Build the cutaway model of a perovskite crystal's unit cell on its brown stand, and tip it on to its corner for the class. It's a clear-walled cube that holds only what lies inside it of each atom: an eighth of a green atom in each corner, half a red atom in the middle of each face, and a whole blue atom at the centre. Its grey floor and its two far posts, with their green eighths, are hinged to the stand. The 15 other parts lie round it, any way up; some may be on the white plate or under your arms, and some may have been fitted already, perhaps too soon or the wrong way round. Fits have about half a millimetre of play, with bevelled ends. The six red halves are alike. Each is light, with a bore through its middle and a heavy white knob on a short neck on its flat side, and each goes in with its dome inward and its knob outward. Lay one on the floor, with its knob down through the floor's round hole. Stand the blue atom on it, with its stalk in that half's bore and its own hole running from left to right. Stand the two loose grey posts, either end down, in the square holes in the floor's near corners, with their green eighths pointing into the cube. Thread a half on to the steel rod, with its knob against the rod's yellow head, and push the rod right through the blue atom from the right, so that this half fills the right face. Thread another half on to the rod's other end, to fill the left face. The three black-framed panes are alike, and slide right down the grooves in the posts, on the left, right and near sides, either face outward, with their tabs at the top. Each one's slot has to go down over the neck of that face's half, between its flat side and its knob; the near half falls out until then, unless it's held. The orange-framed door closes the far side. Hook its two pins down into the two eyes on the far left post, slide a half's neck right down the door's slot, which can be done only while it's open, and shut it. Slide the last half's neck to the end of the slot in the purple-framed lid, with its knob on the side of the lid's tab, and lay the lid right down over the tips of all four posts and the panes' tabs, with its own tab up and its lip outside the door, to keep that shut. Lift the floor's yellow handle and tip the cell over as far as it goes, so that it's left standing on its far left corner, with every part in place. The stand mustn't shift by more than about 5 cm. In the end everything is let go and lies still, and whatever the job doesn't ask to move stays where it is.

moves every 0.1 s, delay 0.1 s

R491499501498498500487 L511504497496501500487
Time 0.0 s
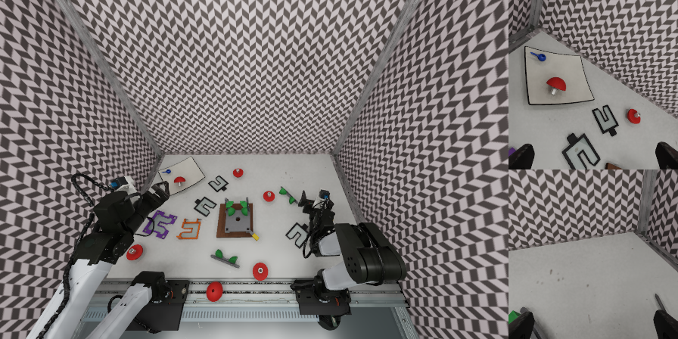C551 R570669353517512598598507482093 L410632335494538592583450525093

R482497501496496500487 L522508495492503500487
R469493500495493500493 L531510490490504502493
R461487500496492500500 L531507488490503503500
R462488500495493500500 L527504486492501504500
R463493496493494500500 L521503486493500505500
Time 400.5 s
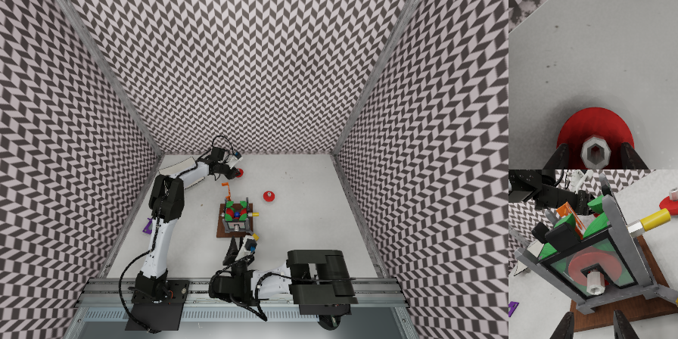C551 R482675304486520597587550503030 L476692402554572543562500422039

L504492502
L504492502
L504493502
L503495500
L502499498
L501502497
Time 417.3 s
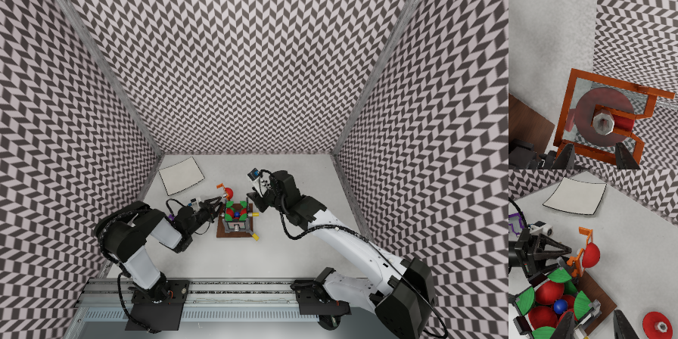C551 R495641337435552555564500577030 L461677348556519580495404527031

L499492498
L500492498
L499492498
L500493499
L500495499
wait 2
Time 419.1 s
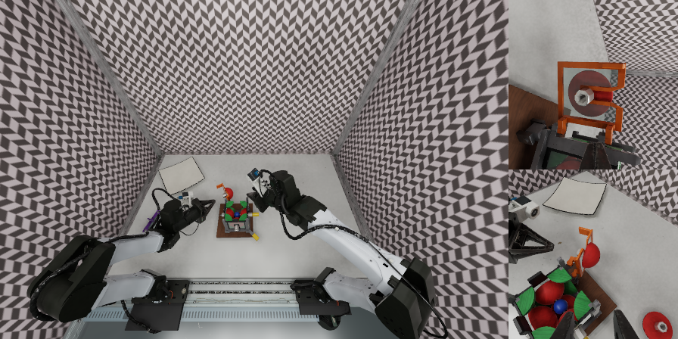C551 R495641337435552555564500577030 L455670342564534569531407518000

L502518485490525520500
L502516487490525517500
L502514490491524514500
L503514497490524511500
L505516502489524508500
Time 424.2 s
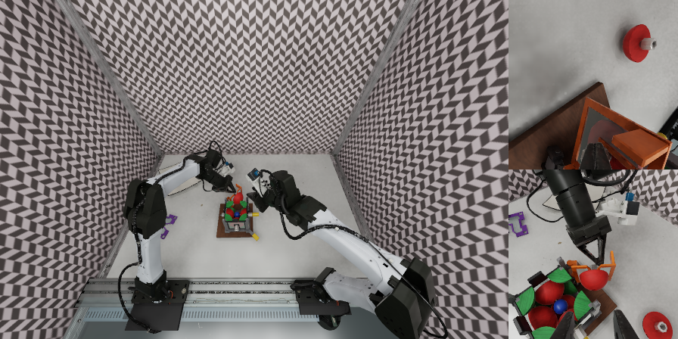C551 R495641337435552555564500577030 L478676357560580494576441473000

L500510485498510514500
L499509483498509514500
L498509483497509514500
L497509484497509514500
L496509485497509513500
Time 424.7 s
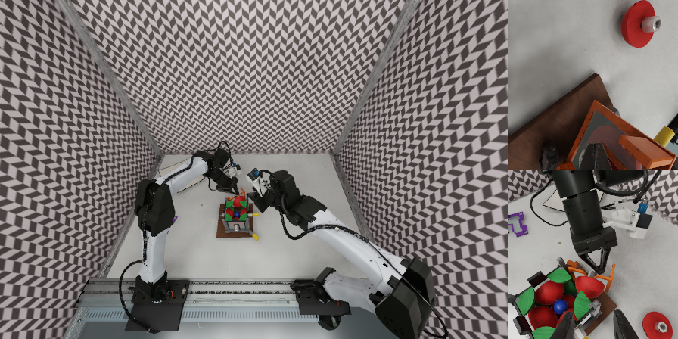C551 R495641337435552555564500577030 L481676354552584488577447464000

L494509485497507512500
L493509485497506511500
L492508486498505511500
L493508487498505510500
L494508488498505510500
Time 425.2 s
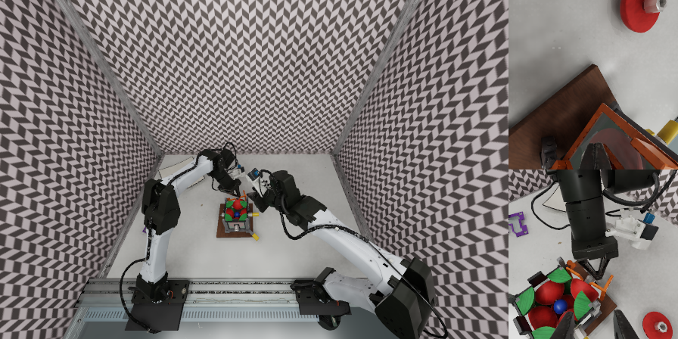C551 R495641337435552555564500577030 L482676351545588483577453457000

L494507490498504509500
L493507492498502508500
L492507493498501507500
L491507494498500507500
L492507494498500506500
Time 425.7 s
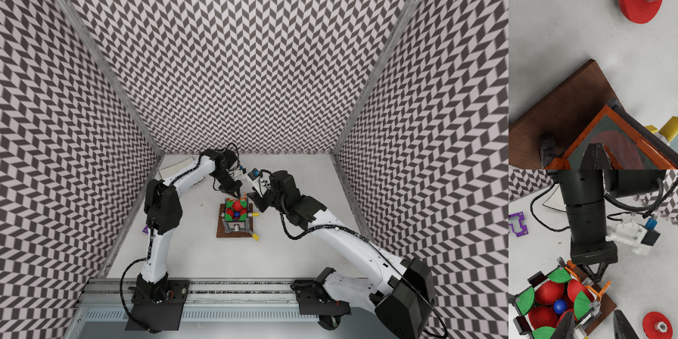C551 R495641337435552555564500577030 L483677350542589481577454455000

L492507494498500506500
L494506495498500505500
L495505495499500504500
L497504496
L499503497
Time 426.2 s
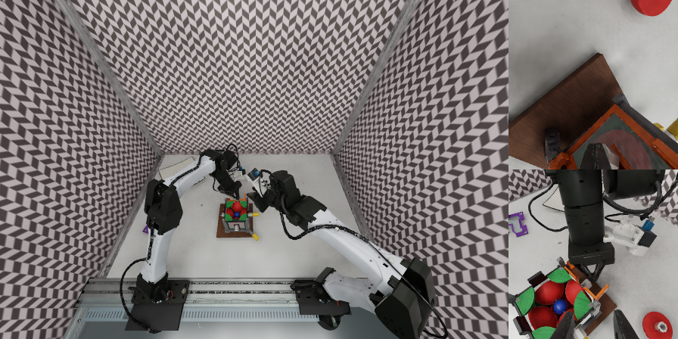C551 R495641337435552555564500577030 L481678349537591481579458455000

hold
hold
hold
hold
L500498506
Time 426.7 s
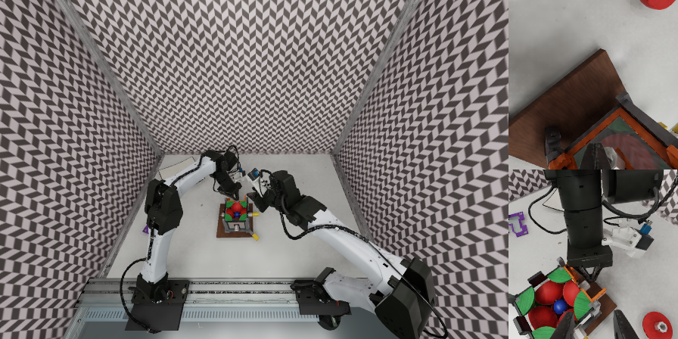C551 R495641337435552555564500577030 L480679348536591480579458455000

L499498512
L499485512
L498474511
L497464505
L495460502
L494474499497500501500
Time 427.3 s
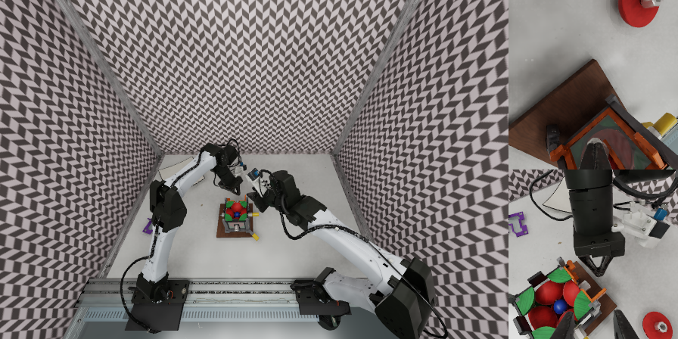C551 R495641337435552555564500577030 L482668353538591484578459453000

L492489496495500502500
L491502493494500503500
L493504496496500502500
L495501500
L496501501
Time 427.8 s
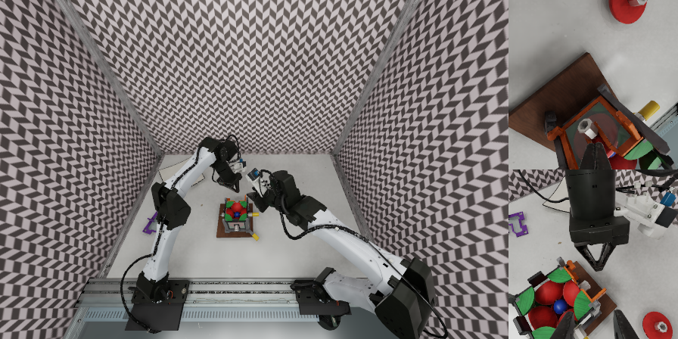C551 R495641337435552555564500577030 L482665351537591480579458455000

L497501502
L498501502
hold
hold
hold
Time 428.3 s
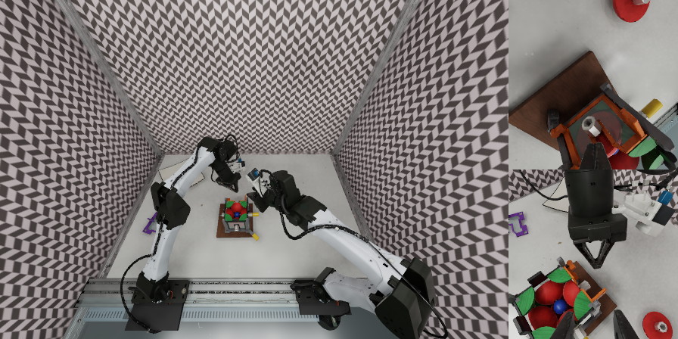C551 R495641337435552555564500577030 L480665351537591480579458455000

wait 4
R501503502495502502510 L494500504500496501524
R502507504491504503510 L486500509501492502524
R504512507484508505506 L473502515501486505516
R504514509478510506500 L463500519503482507500
R505515508475512507500 L459492521506479507500
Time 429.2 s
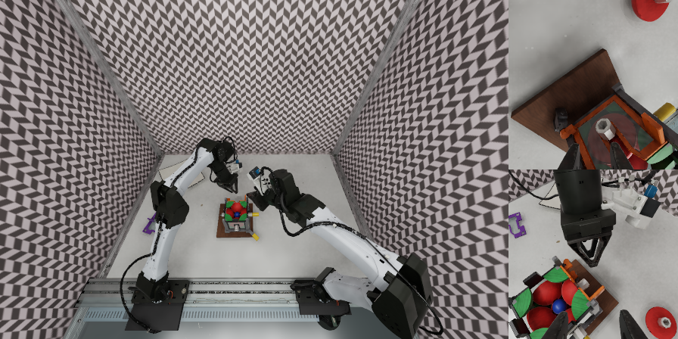C551 R497644339437556553569509572039 L474671354533592479585461464023

R506515507473513508500 L458484521508478507500
R507516505472514508500 L459479519509478507500
R508516506472514508500 L459481517508479507500
R508516506472515508500 L458485512507479507500
R508516505472515507500 L457487510506479507500
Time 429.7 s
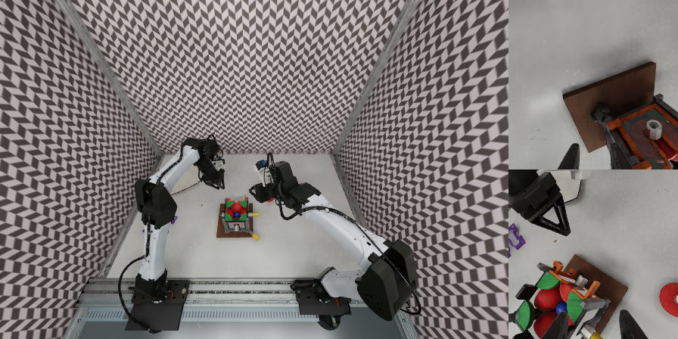C551 R500649345441566546579534552039 L457671360528595489595471486023

R508515504473515507500 L457486508507479507500
R508515503473515507500 L458484508508479507500
R509515502473515507500 L458484506508479507500
R509515502473516507500 L459485506507479507500
R509514502474516507500 L459486504507479507500
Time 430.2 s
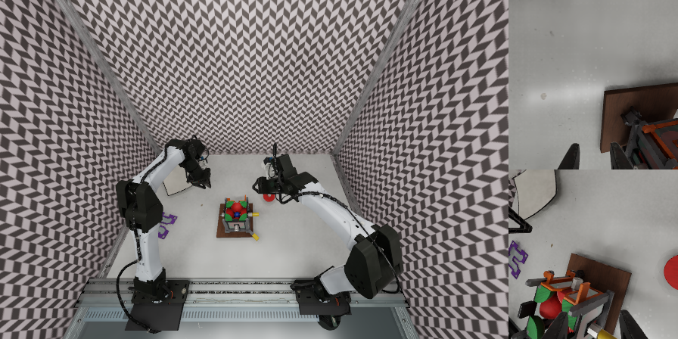C551 R503653350444574538583551523039 L441670361521598496597479510023

R509513501474516507500 L458487502507479507500
R510513500474516506500 L458488499507479507500
R510514500474516506500 L459487499507479508500
R510514499474516506500 L459487498508479508500
R510515498474517506500 L460488497508479508500
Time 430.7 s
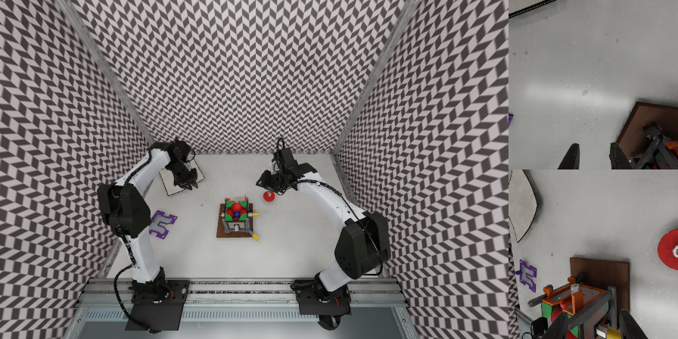C551 R507656354446579530580559491039 L425671359514599502594487533023

R510514498473517506500 L460490495507479508500
R510514498474517506500 L460490495507479508500
R510514498474517506500 L460491494507479508500
R511515496473517506500 L461492492507479508500
R510515495473517506500 L461492490508479508500
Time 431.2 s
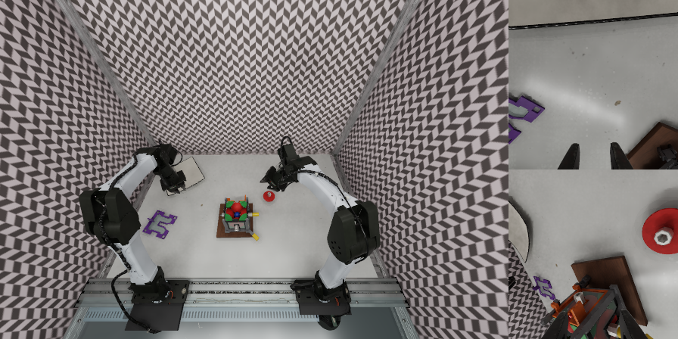C551 R511660358446581522572558462039 L412671356506600505585493552023

R510515495473517506500 L462492490508479509500
R510516495473517506500 L463493489508479509500
R510516495473518505500 L463494489508479509500
R510517494473518505500 L463497487508479509500
R510517493473518505500 L463497487508479509500
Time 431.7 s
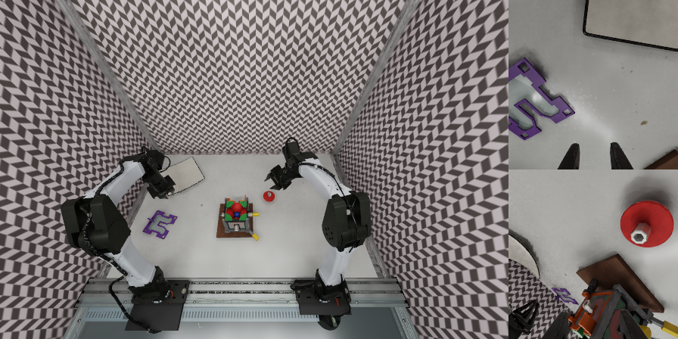C551 R516665362445583513555547431039 L398674349496600507569497572023

R511517493473518506500 L464498486508479510500
R511517494473518506500 L465499486508479510500
R511518494473518505500 L467501483507480510500
R510519493473517505500 L467502482507480510500
R509520492474516505500 L470502482507481510500
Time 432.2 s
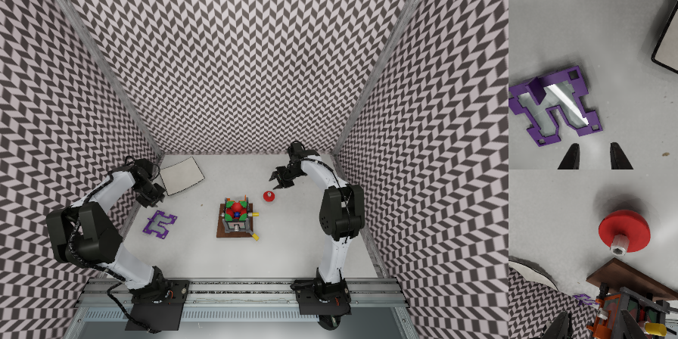C551 R522671365443582506535530411039 L387678340487599507551501586023

R508519491476514505500 L473501484507483509500
R507516490478512504500 L477499487506485509500
R505512489481510504500 L480498490506488508500
R503510488484508503500 L484497492505490507500
R502509488485506503500 L486497492505492507500
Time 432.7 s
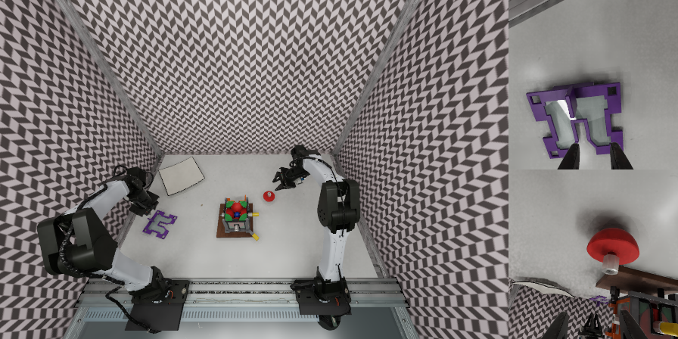C551 R525676366441581501521517404039 L381681334482598505538502593023

R502509488486505503500 L488496493504492507500
R502510488487505503500 L489496493504493506500
R502510487487504503500 L489495494504493506500
R502510487487504502500 L489495493504493506500
R501510487487503502500 L489495493504494506500
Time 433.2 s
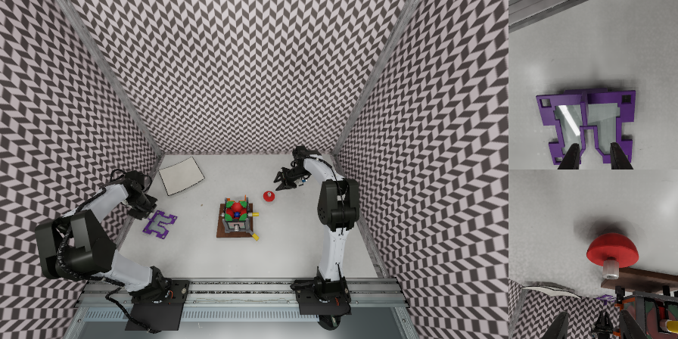C551 R526678367440580500515512402039 L378683331480598504531502595023

R500508487488503502500 L491494495504495506500
R500505487490502502500 L492493498504496505500
R499504486491501502500 L493492499503497505500
R499504486491501502500 L493492499503497505500
R499504486491501502500 L493492499503497505500
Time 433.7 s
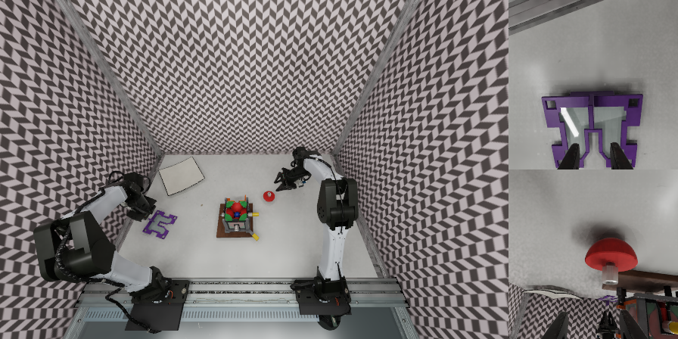C551 R526679367440580499513509401039 L378684330479598504530502595023

R499504487492501502500 L493492499503497505500
R500504490493500501500 L494493499503498504500
R500504493495500500500 L496496499502498503500
R500503495 L498499500
hold
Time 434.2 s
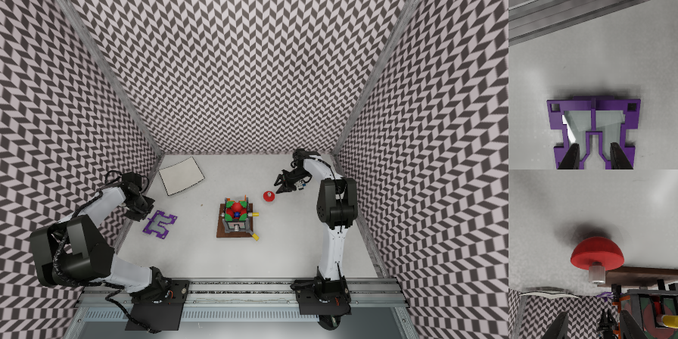C551 R526680364439579493513501401039 L376682330475597507527501596023

hold
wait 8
R495504502
R489509503501501501500
R486514502
R484519500
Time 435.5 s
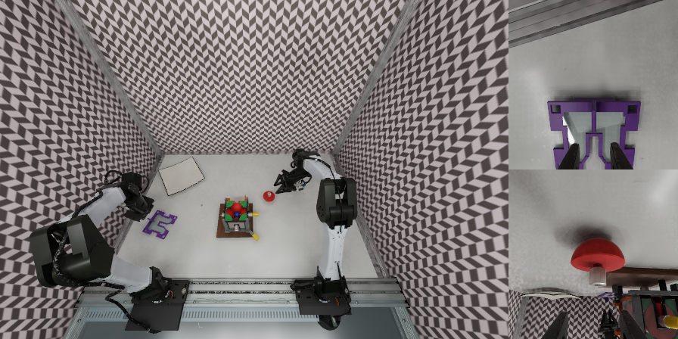C551 R526681364439579494511501401039 L376682330474596507527500596023

R484518499
R486516501
R490512501
R491512500500499501500
R491512499
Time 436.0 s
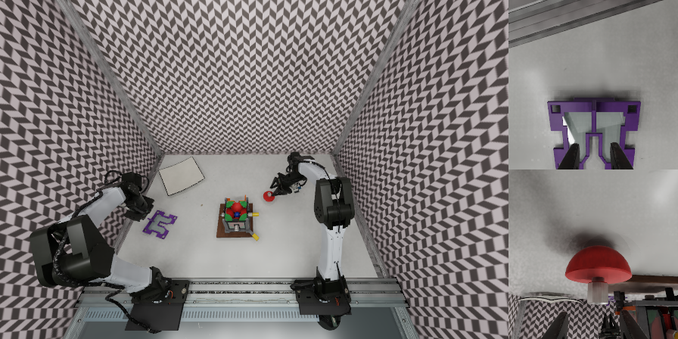C551 R521685364439579495511502401039 L376682330474596507527500596023

R491514497
R492515496497499500500
R492515495497499500500
R492515495497499500500
R493513496
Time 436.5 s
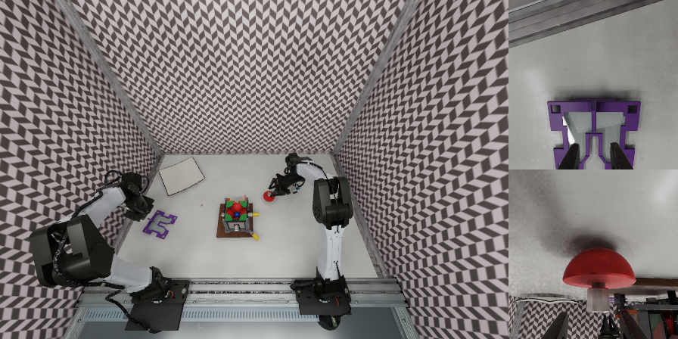C551 R519687364439579494512502401039 L376682330474596507527500596023

R495513496
R496512496
R497511496
R497511496
R497510497
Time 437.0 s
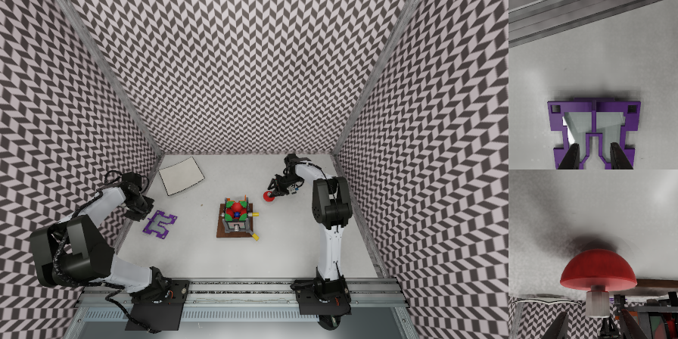C551 R519688363439579494512502401039 L376682330474596507527500596023

R498509497
R498506498
hold
hold
hold
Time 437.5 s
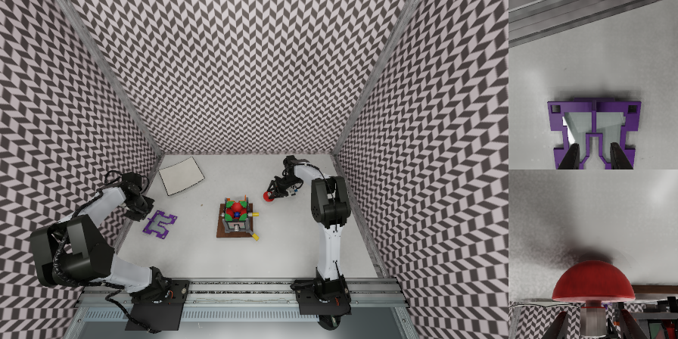C551 R518691362439579492513500401039 L376682330474596507527501596023

hold
hold
R500499500500500500468
R500499500500500500468
R500499500500500500483
R500499500500500500490
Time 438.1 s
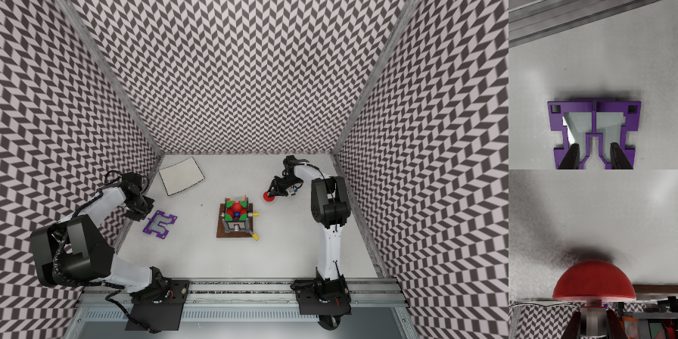C551 R518691363439579492513500401018 L376682330474596507527501596023

R500499500500500500490
R500499500500500500490
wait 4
L498506503501501500500
L496512507503501501500
L495518506503502501500
L495521504
L494519505
L493516506
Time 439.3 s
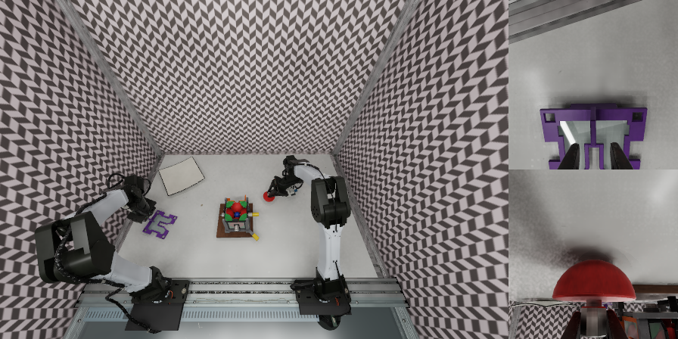C551 R518691362439579492513500401018 L375688330475596507528500596023

L494510507
L495508505
L496507504501500501500
L496509502
L497508501
